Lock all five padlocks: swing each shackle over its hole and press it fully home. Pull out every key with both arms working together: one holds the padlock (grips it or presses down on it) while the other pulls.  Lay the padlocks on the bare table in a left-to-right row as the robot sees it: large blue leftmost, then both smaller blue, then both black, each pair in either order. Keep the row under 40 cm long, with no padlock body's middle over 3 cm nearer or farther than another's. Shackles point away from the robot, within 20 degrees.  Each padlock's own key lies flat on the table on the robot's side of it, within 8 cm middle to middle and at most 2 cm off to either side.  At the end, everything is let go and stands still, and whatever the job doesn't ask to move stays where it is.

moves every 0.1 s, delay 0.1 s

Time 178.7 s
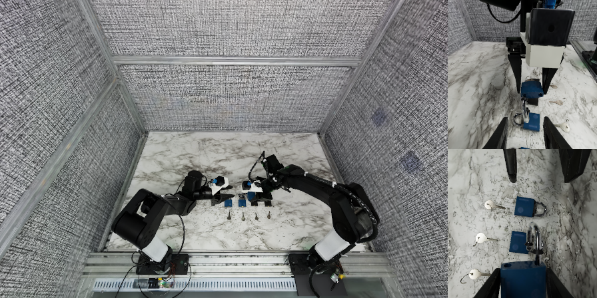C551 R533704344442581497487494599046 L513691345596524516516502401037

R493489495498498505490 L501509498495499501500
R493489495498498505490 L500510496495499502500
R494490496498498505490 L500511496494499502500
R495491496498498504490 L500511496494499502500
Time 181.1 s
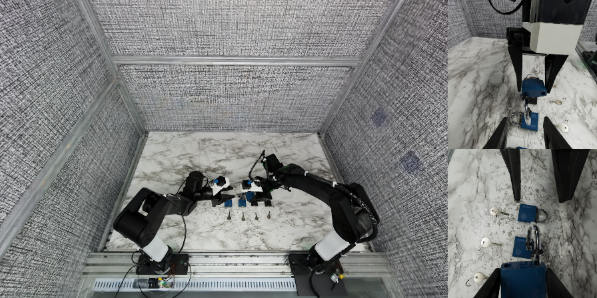C551 R531701343439579494485496599046 L513693345595526516518498402037

R499498499 L499502499
R499498499 L502503499498500500500
R499498499 L504505499497500500500
R499498499 L510508500495499499500
R499498499 L514508502495499498500
R500498500 L517507505498499498500
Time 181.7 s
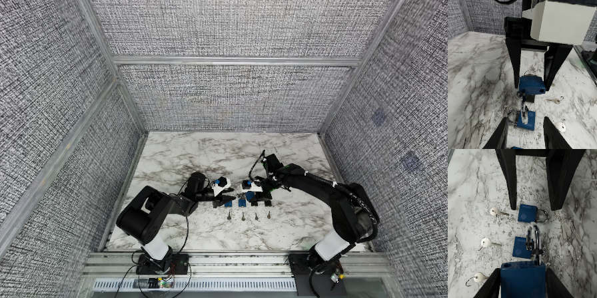C551 R531701343439579494485496599046 L515697344595528515517493402037

R500498500 L518504508
R500498500 L517497510504498497500
L514494510505498497500
L508491509505498497500
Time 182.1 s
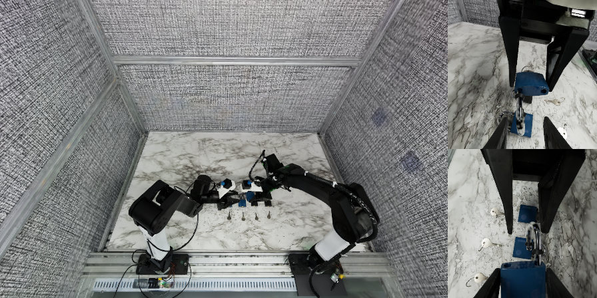C551 R531701342438578494485496599046 L520702343595529513517488402037

L505490508505499497500
L503491507504499497462
L503491506504499497462
L503492506504500498485
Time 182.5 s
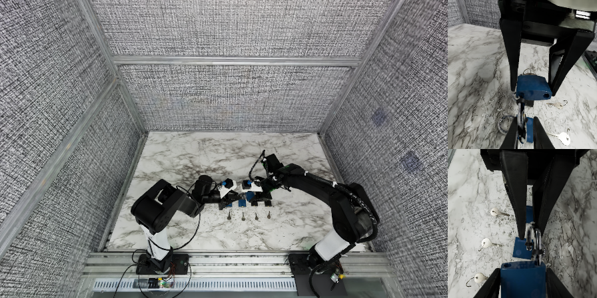C551 R531701342438578494485496599046 L521702344595529515519489402011

R500498502 L503491504504501497494
R500498502 L503491504504501497494
R500499501 L503491504504501497494
R499499502 L503491503494498496494
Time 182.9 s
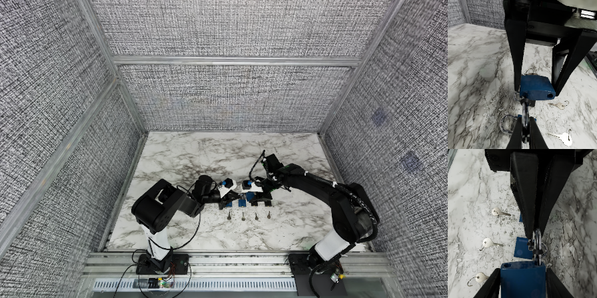C551 R531701342438578493484496599046 L521702345595529515519489403007

R499499502 L503491503483495494494
R499500503 L503491504464490491494
R498501503 L502491504449486488494
R498502504 L502491505438482487494
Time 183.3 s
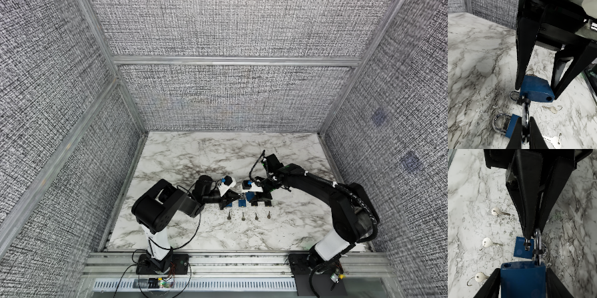C551 R531701342439579494485496599046 L521702344595528514524467409007

R497502504 L501491506433480487494
R497503504 L501492507430479487494
R496504504 L500494508428478487494
R496504504 L499495509437480489494
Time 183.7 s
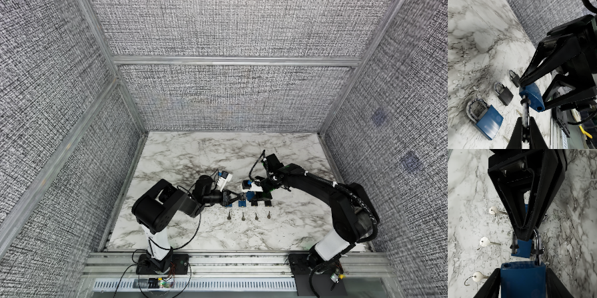C551 R531702343439579495485495599046 L522701343596526512528417452007

R496504504 L498497509446482492494
R492499502500499503490 L500499509465487495494
R488495500500497506490 L502500508479491498494
R480486498501494511490 L505501507489494500494
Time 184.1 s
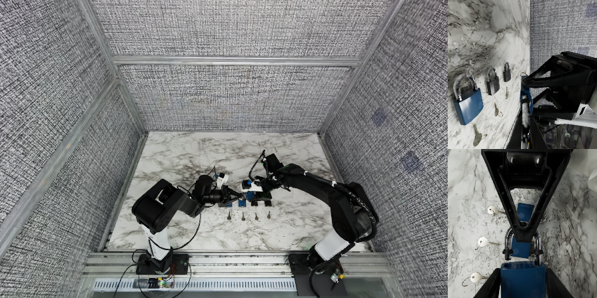C551 R531702343439579495485494599046 L522700343596524511524403500007

R471477496502492516490 L509502506495496501494
R463468494503489521490 L512503504498498501494
R455460492504486526490 L514503503
R452457491504485528490 L514503502
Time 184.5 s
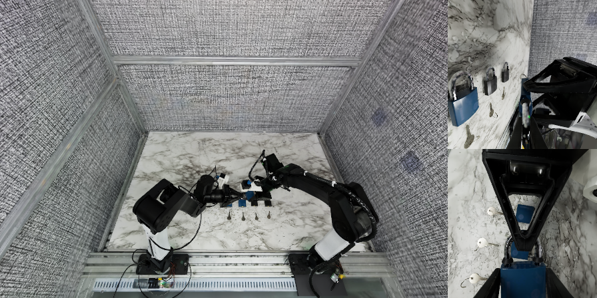C551 R531702344438578495484493599046 L524700344596524512524403507007

R450453490504484530490 L513503501500500501494
R450453490504484529490 L512503501
R450453490504484529490 L512503501
R450453490504484529490 L512503501
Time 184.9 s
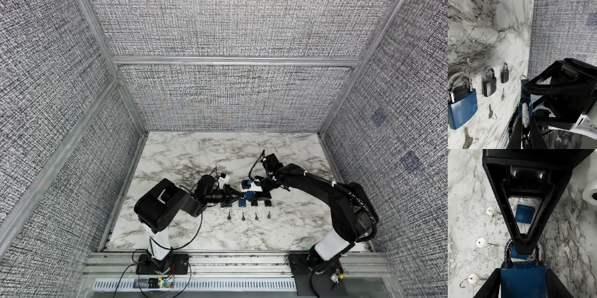C551 R531702344438579496484493598046 L524700344596524512523403507007

R450453490504484529490 L512503501
R455458491503486526490 L510503501
R461464492502488523490 L509503502
R472474494501491517490 L506503504500499501494
R483484496500495511490 L503503506500498501494
R483485496500495510490 L503503505
R494495498498498504490 L500503507500497502494
R505506500497502498490 L497504508500496502494
R506507500497502497490 L497504509500496502494
R510512501496504494490 L496504509500495502494
R515517501496505491490 L494504510499495502494
R515516501496505491490 L495504510499495502532
R514516501496505491490 L495504509500495502532
R513516501496504492490 L496504508500496502522
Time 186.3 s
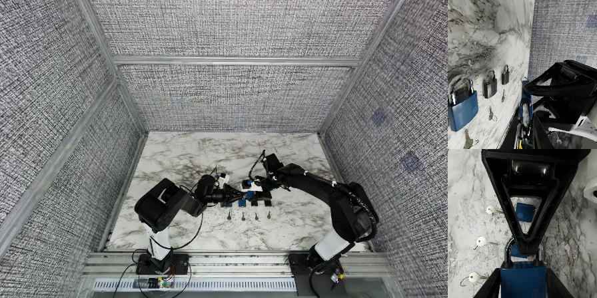C551 R532702344439579496485494599046 L524701345596525514524403508026

R509514501497503493490 L497502506
R508513501497503494490 L497502504
R508513501498503494490 L497501504
R505511501498502496490 L494500503
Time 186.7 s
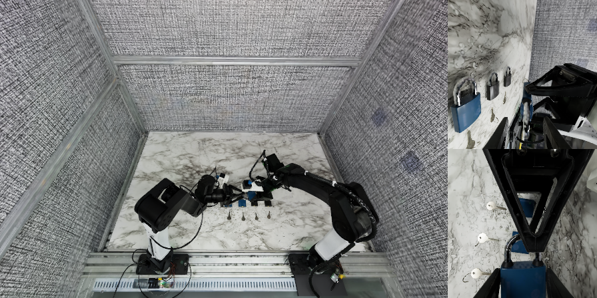C551 R533703344441580496486495599046 L524701346595526516525404509037

R502509501498501497490 L491499502
R498506501499500499490 L484496501
R495503501499499501490 L480494498
R494502501 L482492496
R494502502500499502490 L485490494503502499500
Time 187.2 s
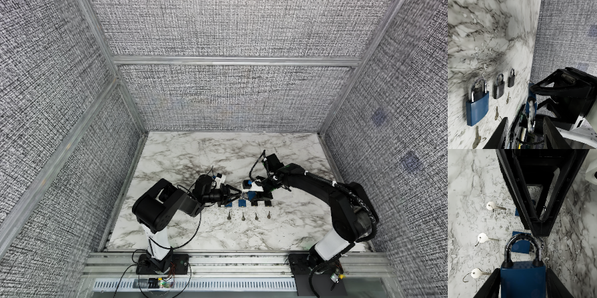C551 R533703344441580496486495599046 L520702346594527518526404512037

R494502501 L488491494503503499500
R494503501499499502490 L487492493503502499500
R494503500 L488492494503502499500
R495503500 L490492494503502499500
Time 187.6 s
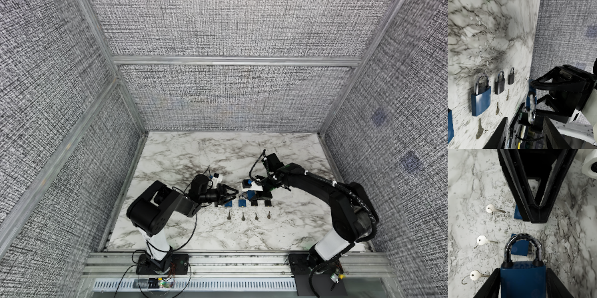C551 R532702344439579496486495599046 L517701346595527518525404512037

R495504501 L490492495503503499500
R496504501 L489492494503503499500
R496504501 L490493494503502499500
R496504501 L493494494503502500500
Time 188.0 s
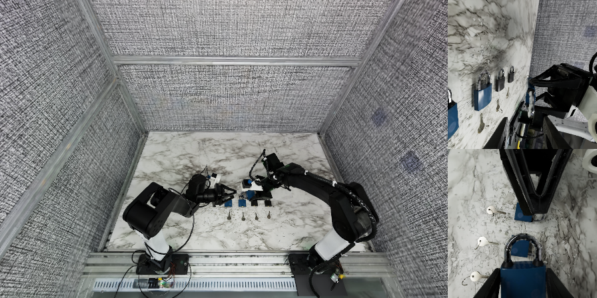C551 R531701344439579495486495599046 L514700345595527518525404512037

R496504501 L496495495503502500500
R496504501 L497495496503502500500
R497505501 L497495497503502499500
R497505501 L497495497503502499500
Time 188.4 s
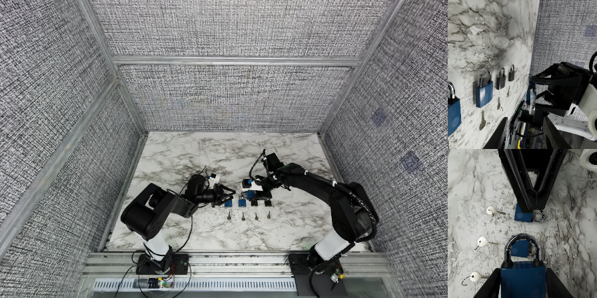C551 R531701344439579495486494599046 L514700345595527518525404512037

R497505501 L497494497503502499500
R498505501 L497494497503502499500
R498505501 L497494497503502499500
R498505501 L497494497503502499500
R498505501 L497495497503502499500
R498505501 L497495497503502499500
R498504500 L497495497503501499500
R499502500 L498496498
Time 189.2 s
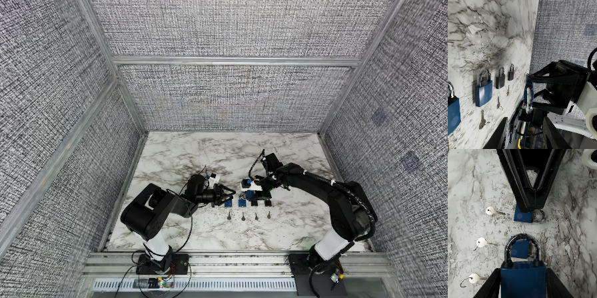C551 R531702344439579495486495599046 L514699345595527517525404511037

L498496498
L498495499503501499500
L498495499503501499500
L498495499503501499500
L498495499503501499500
L498495499503501499500
L499495499
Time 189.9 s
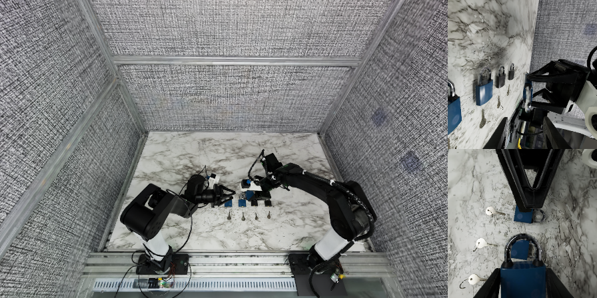C551 R531703344439579495485495599046 L513699344595526517525404511037

L499497499
hold
hold
hold
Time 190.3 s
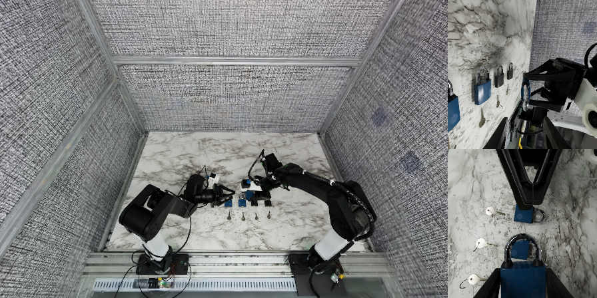C551 R531703344439579495485495599046 L513699344595526517524404510037

hold
L500499500512503502500
L500499500523506504500
L500499500543511508500
L500499500558515511500
L500499501570518513500
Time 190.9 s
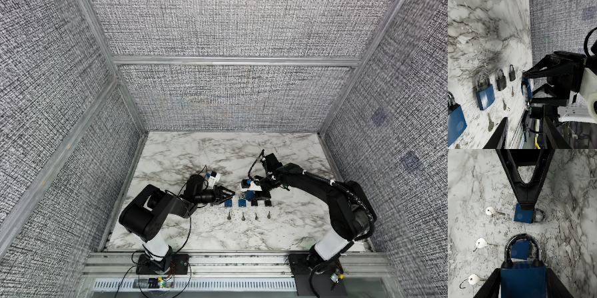C551 R531703344439579495485495599046 L513698344595526516528405484037

L500499501575519514500
L500500500578520514500
L501500500579520515500
L501501500580521515500
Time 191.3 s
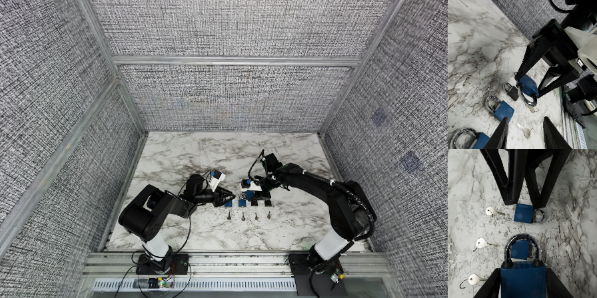C551 R531703344439579495485495599046 L513698344595526516529443423037

L501500500581521515500
L501500500581521515500
L501500501581521515500
R499500500499504499490 L501501500570518513500
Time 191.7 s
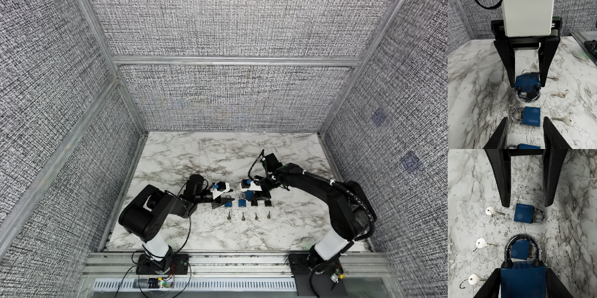C551 R531703344439579495485495599046 L513697344595526516512518402037

R498500501499509498490 L501500500558515511500
R496500501497516496490 L500500500539506510500
R496501502497522493490 L500500499525498510500
R497501503496527491490 L499501497516488511500
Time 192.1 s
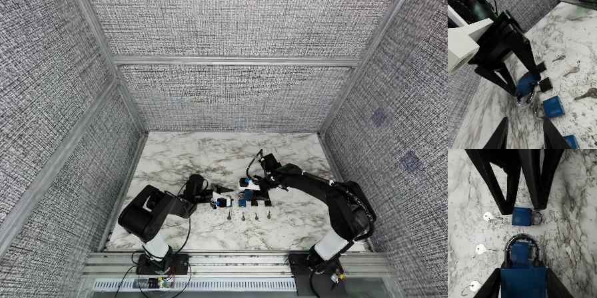C551 R528703344439579496493499600046 L513697343595526518496567426037

R497500505497530491490 L499503497511481513500
R496499508498531490490 L498506496508475514500
R496500510498532490490 L494508500507471515500
R495499512498533490490 L491509501506469515500
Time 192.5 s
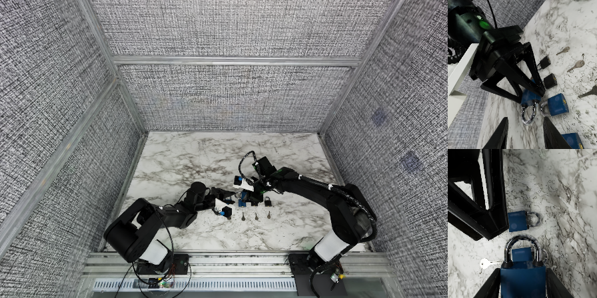C551 R525703343446584504517506598046 L515694338589530533496579438037

R493496515499534490490 L488510502506467515500
R490493519500534490490 L486509502506466515500
R489496519499534490490 L483509502506465514500
R492500516498534489490 L481507503506463514500
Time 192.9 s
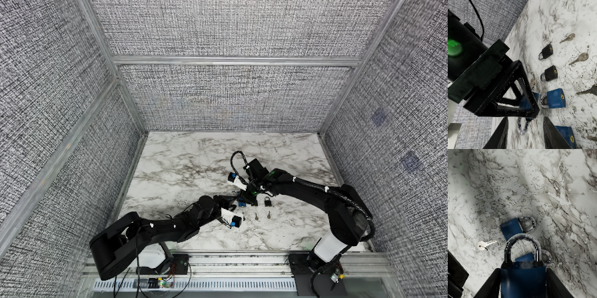C551 R519702344455588513543508590046 L516694334576536554498585447037

R495502514498534488490 L479505503507463513500
R496501513498534488490 L479501503508463513500
R496500513499534488490 L482494505511463511500
R498499513499534487490 L484492506512463510500
